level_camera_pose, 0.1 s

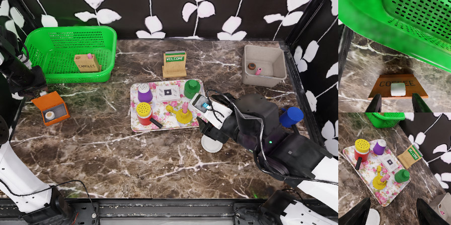R 112 500 265, -44 55 71, 56 -45 70, 65. L -450 619 397, -6 99 12, 89 0 45, 42. Camera 719, 1 89 45, 100 -1 0
R528625316456555571556455570065 L387655349494599512589500545042

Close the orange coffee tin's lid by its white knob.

R528625316456555571556455570066 L387657350493599512590501545042
